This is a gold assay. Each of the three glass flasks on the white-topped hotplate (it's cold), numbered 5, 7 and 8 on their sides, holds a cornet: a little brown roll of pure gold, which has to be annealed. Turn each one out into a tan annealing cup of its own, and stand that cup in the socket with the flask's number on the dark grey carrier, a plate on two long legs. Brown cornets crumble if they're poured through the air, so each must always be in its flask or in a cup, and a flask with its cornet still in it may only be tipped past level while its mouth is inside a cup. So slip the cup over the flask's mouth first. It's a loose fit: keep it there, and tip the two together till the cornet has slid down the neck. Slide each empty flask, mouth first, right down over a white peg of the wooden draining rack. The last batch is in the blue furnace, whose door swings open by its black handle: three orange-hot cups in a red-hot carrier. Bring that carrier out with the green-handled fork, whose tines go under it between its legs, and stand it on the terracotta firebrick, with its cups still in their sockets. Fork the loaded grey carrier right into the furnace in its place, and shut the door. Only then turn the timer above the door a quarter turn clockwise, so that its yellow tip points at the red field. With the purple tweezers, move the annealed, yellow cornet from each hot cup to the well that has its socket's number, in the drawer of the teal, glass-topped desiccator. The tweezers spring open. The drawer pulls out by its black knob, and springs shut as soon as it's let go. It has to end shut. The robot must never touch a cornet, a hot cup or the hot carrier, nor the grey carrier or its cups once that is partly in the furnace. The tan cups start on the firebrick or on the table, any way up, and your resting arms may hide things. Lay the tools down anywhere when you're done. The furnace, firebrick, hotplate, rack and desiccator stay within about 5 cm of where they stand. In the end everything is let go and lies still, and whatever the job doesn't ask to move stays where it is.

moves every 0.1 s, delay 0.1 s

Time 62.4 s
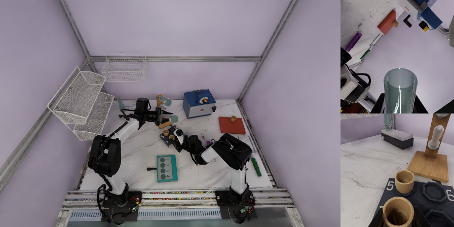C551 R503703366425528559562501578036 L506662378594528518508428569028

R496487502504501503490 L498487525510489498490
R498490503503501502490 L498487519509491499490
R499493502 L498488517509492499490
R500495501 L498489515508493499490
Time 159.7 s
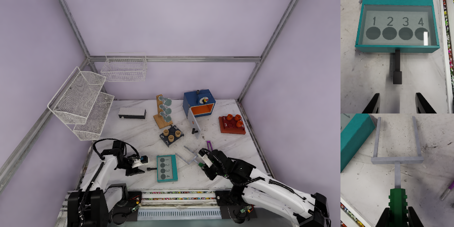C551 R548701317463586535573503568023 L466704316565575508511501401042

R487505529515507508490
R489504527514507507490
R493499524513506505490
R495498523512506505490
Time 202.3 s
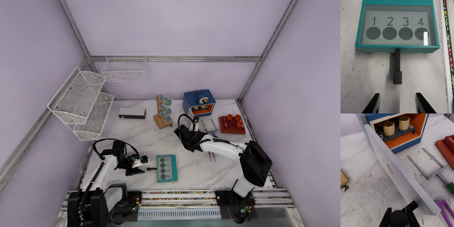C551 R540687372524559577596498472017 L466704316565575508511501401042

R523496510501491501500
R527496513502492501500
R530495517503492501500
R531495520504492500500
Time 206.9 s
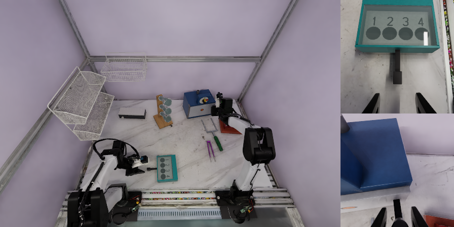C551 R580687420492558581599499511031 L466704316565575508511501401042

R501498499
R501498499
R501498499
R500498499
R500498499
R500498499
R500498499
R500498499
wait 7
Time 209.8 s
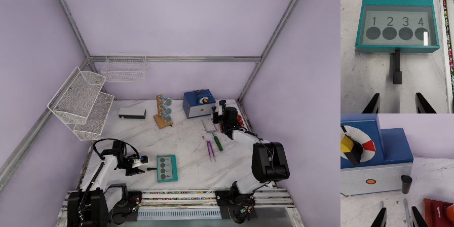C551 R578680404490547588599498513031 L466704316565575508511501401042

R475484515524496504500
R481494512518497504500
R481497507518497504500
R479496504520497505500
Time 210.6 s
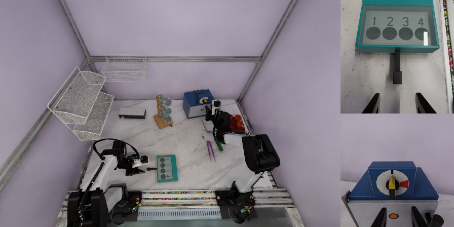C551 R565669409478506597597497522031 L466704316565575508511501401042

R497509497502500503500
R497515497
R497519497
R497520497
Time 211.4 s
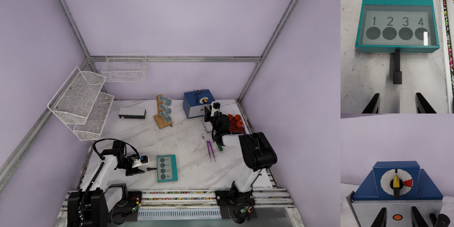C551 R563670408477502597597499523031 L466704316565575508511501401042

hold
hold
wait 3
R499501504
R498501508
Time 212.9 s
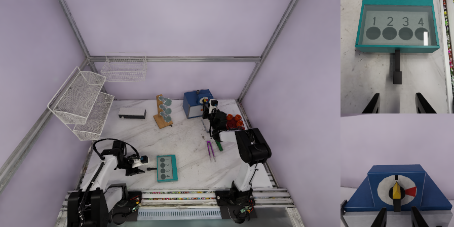C551 R561671415478501598598499522031 L466704316565575508511501401042

R496495513
R497495511
R497495508
R498496506
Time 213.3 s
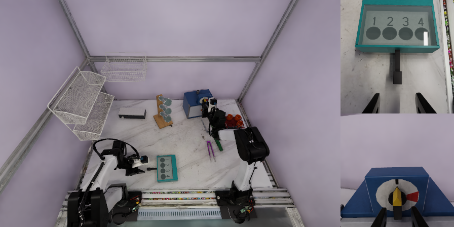C551 R561671418478501598598499522031 L466704316565575508511501401042

R498496505
R498495505
R498495505
R499496504
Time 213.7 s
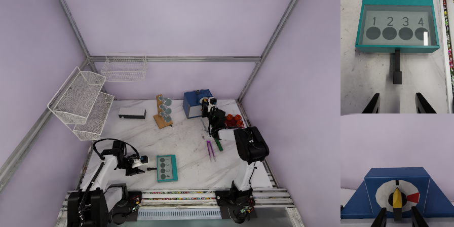C551 R560671418478502598598499522031 L466704316565575508511501401042

R500499502
hold
R500501501500499500495
R500499501500499500495
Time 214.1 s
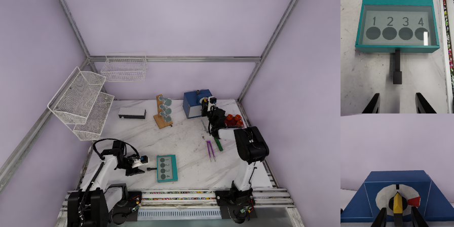C551 R560670419478502597598499522031 L466704316565575508511501401042

R500499500501499500490
R500498500501500500490
R501498500501500500490
R501498500501500500491
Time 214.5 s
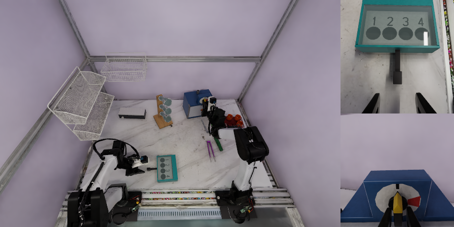C551 R560671419478502597598499522019 L466704316565575508511501401042

R500498500501500500492
R500498499501500500494
R500498500501500500495
R500498500501500500495
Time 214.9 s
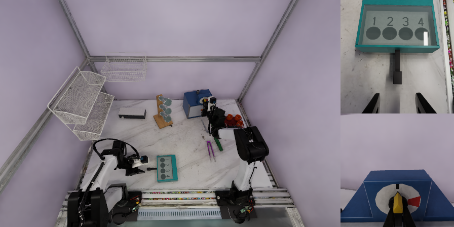C551 R560671419478502597597499522010 L466704316565575508511501401042

R500498500501500500495
R500498500501500500505
hold
hold
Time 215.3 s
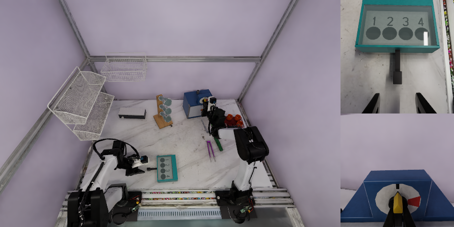C551 R560671419478502597597499522010 L466704316565575508511501401042

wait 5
R500498500500500504500
R500498500499500508500
R500498500496500520500
R501498500494499530500
R500498500492499539500
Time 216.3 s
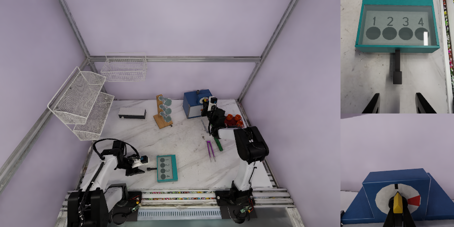C551 R560671419478502597597508522010 L466704316565575508511501401042

R500498500491499545500
R499498499490499548500
R500498500490499549500
R500498500489499550500
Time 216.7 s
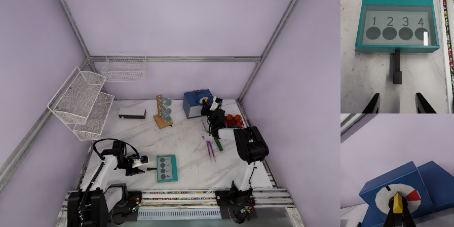C551 R560670419477502597588542520010 L466704316565575508511501401042

R500498500489499550500
R501498500489499550500
R501498500489499550500
R502499500489499550500
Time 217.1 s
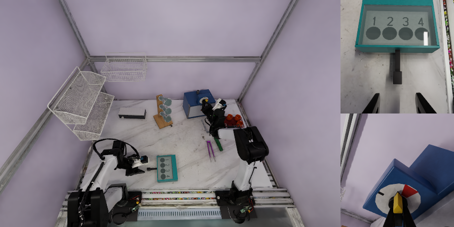C551 R560670419476501597554583512010 L466704316565575508511501401042

R502499500489499550500
R502500500490500542500
R502500500491500535500
R502500500494500522500
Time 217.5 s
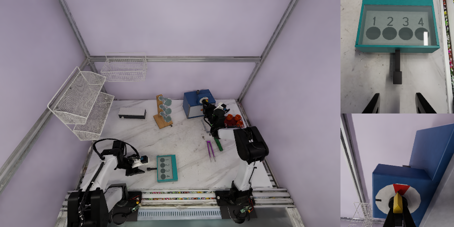C551 R561670419475500597513599503010 L466704316565575508511501401042

R502501500496500513500
R502501500497500507500
R502501500498500503500
R502501500
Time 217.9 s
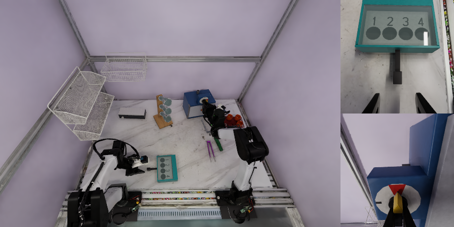C551 R561669419475500597499600500010 L466704316565575508511501401042

R502501500
R503501500
R503501500
R502502500
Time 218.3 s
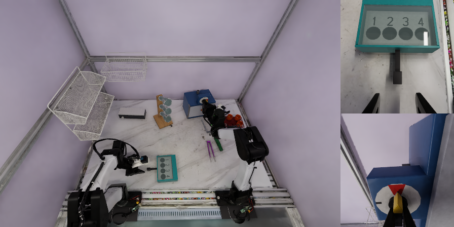C551 R561669419475500597498600500010 L466704316565575508511501401042

R502501500
R502501500
R502501500
R502502500
R502501500
R502501500
R502501500
R502501500
R502501500
R502502500
hold
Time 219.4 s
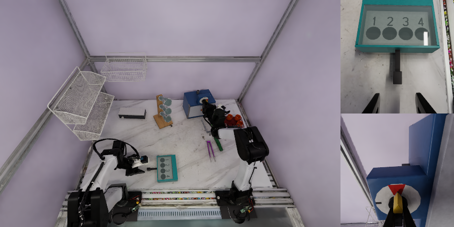C551 R561670419475500597498600499010 L466704316565575508511501401042

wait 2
R501501500499501500520
R500501500499501500520
R499499500500500500513
R493493498503499501500
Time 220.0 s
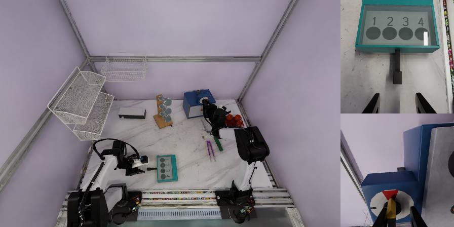C551 R563672420476504597498600496029 L466704316565575508511501401042

R492492498504499501500
R494492499504499501500
R496492499504499501500
R496493499503499501500
R496495499
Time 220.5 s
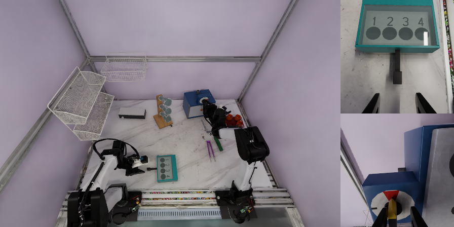C551 R563671420477503597498600497030 L466704316565575508511501401042

R497497499
hold
hold
hold
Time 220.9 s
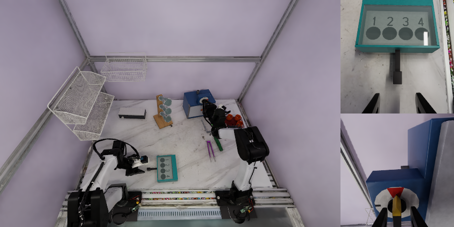C551 R562670420476501597498600499030 L466704316565575508511501401042

hold
hold
R502501494500500500516
R504501488500500500516
R506504476498500498508
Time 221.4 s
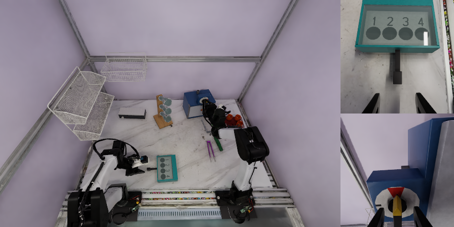C551 R562670420476501597498600499038 L466704316565575508511501401042

R508506468497500496500
R506513473492499490500
R504522481487499483500
R502534486481497477500
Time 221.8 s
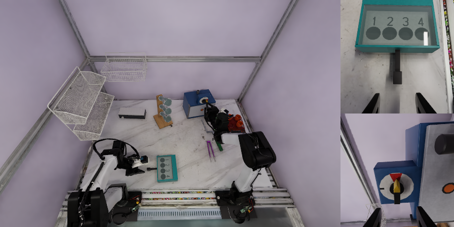C551 R564669411476503597501600497045 L466704316565575508511501401042

R503548484475496473500
R503554478472494471500
R504554474470493470500
R504550468470490470500
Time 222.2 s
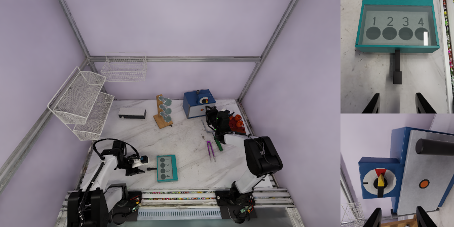C551 R565677406477525594522595480045 L466704316565575508511501401042

R504547464471489471500
R505543459471486472500
R505541454471485473500
R505539451470483474500
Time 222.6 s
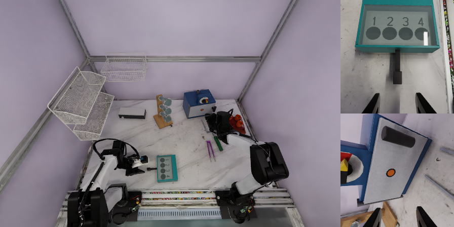C551 R566686398479549585544582464045 L466704316565575508511501401042

R506537448470482475500
R505536447469480476500
R506535445468479478500
R505532446468477479500
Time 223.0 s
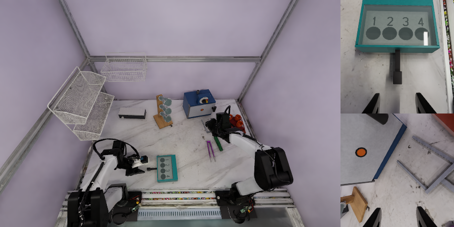C551 R568694385482573566569557455045 L466704316565575508511501401042

R505530446467477481500
R504528447466475482500
R504529448464475483500
R505532449462474484500
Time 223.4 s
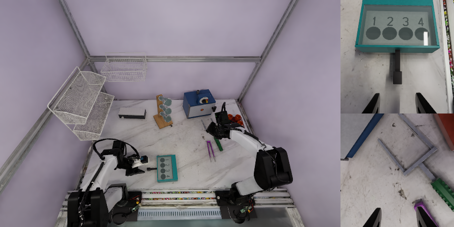C551 R569698375486588545586533460045 L466704316565575508511501401042

R505532448461474486500
R505528449460473488500
R504523449460473490500
R503518449459473492500
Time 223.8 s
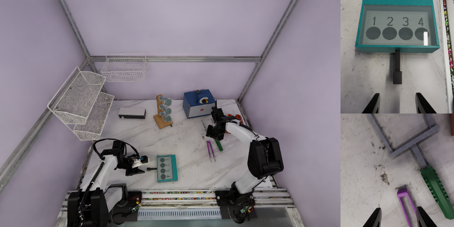C551 R569704368493598517596512475045 L466704316565575508511501401042

R504514447458473493500
R504510449462477495500
R505506451465480497500
R505503457472487498500
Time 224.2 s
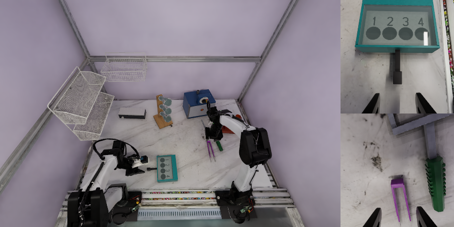C551 R569708363499600491600501497045 L466704316565575508511501401042

R504501464478492499500
R503502468481495499500
R502502471483497499500
R502503473484498499500
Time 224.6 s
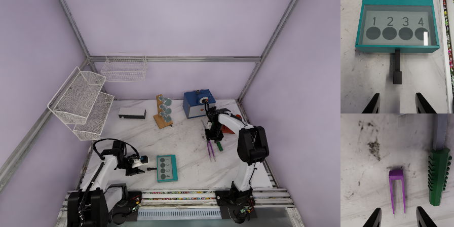C551 R569707359501599483600500504045 L466704316565575508511501401042

R502503474485499499500
R502503475486499499500
R501500479489499500500
R501498484492500500500
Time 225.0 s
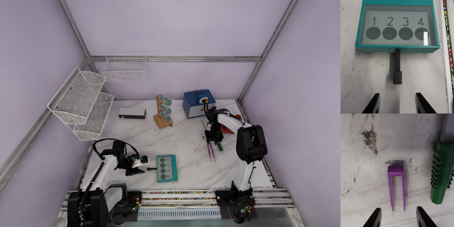C551 R570709357501597477600500505045 L466704316565575508511501401042

R502497488494500500500
R502498492496500499500
R501499496
hold
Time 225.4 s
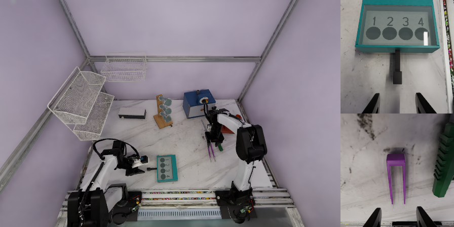C551 R570708353502595470600500506045 L466704316565575508511501401042

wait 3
R500503501
R500506501
R500513501
R500519501
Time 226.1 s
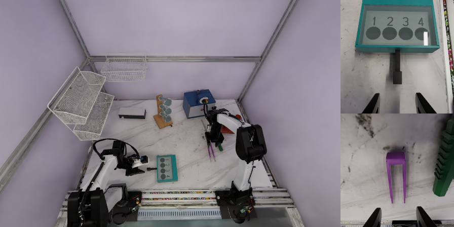C551 R570709352502595469600500506045 L466704316565575508511501401042

R501518500
R501519499
R500517500500499500500
R500517500
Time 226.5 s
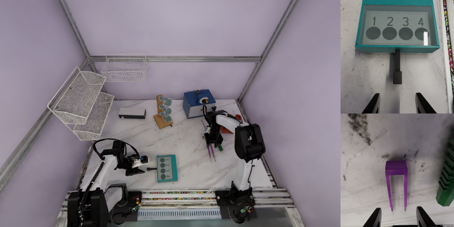C551 R570712353502595469600500506045 L466704316565575508511501401042

R500516499
R501515498
R501514498
R501514498
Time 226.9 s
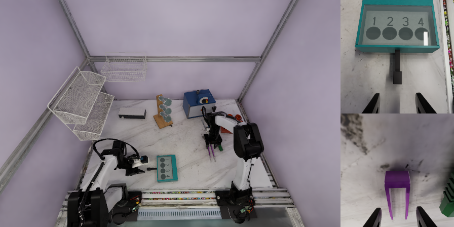C551 R569716353502595469600500507045 L466704316565575508511501401042

R500513498
R500510498
R500508498
R501506497
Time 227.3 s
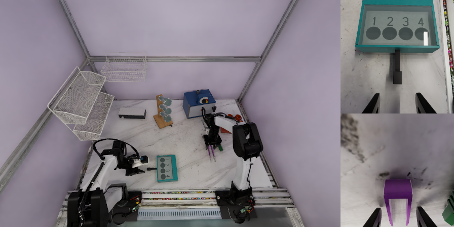C551 R569718353502595470600500507045 L466704316565575508511501401042

R501506496
R501506496
R501506496
R501504497
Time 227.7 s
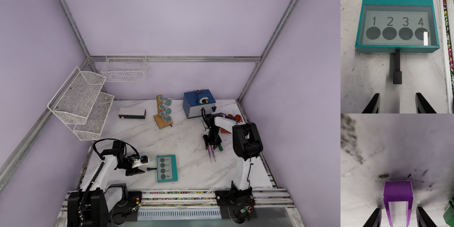C551 R569719353502595469600500507045 L466704316565575508511501401042

R501502499
R501502499
R500502499500500500474
R501502499500500500474
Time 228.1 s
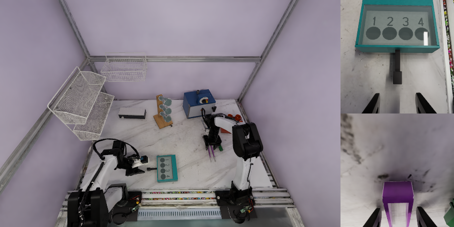C551 R569719353502595469600500507039 L466704316565575508511501401042

R501502499500500500486
R500502500
R500502500
R500502500
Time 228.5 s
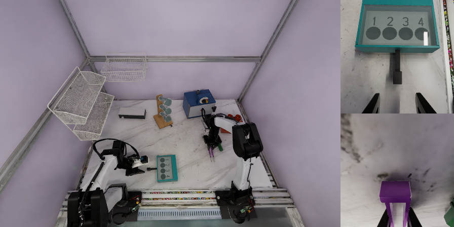C551 R569719352502595469600500507020 L466704316565575508511501401042

R500502500
R500502500
R500502500
R500502500
R500502500
R500502500
R500502500
R500502500
R500494500
R500486500
R500474501509500501500
R500461502516500501500
R500451504527500502500
R500448508535500502500
R501459510533502501500
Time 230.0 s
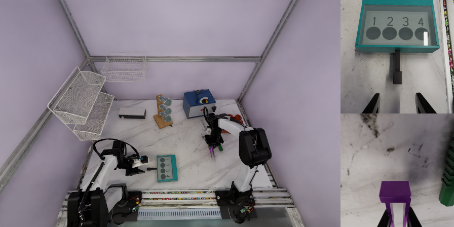C551 R569710351500599483600502509020 L466704316565575508511501401042

R501468513529503500500
R501481516520503500500
R501488516513503499500
R502491514509503499500
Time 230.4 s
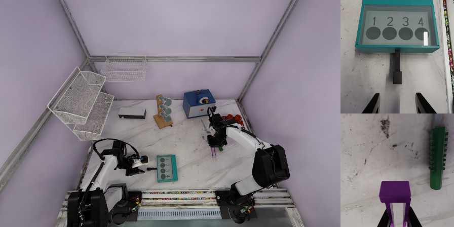C551 R569702350498600505599501511020 L466704316565575508511501401042

R501491512507503500500
R501491511506503500500
R501491510506503500500
R501492509506503500500
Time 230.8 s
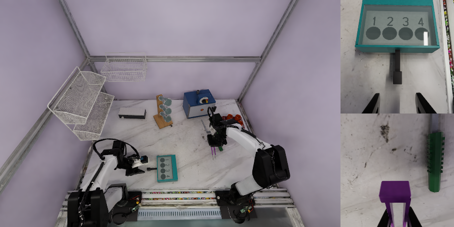C551 R569702351499600507599501510020 L466704316565575508511501401042

R501492508505502500500
R500493506504501500500
R500496504
R499497503
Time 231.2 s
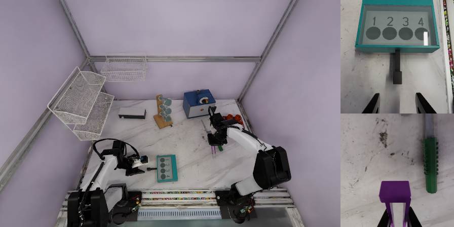C551 R569700353499599511600500508020 L466704316565575508511501401042

R499497502
R499497502
R499498501
hold
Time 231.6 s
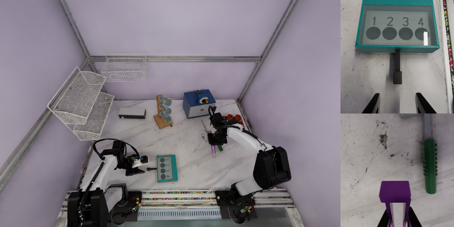C551 R569700354499599512600500508020 L466704316565575508511501401042

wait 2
R501498506503500502500
R502496512506501503500
R505488529515502506500
R509481543522502508500
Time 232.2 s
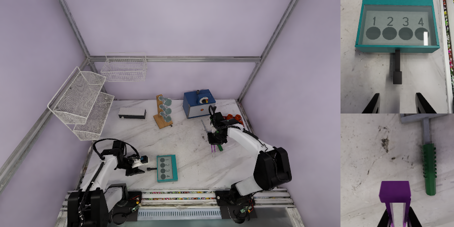C551 R569698356498599516600501507020 L466704316565575508511501401042

R515472554528502508500
R517467558532501508500
R519463557534499507500
R521460555535499505500
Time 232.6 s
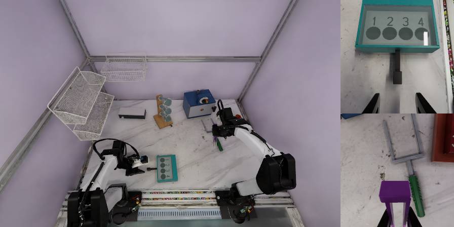C551 R575689371494591542600506502020 L466704316565575508511501401042

R524459550535498502500
R525458547535498501500
R527458541536498498500
R528457537536499497500
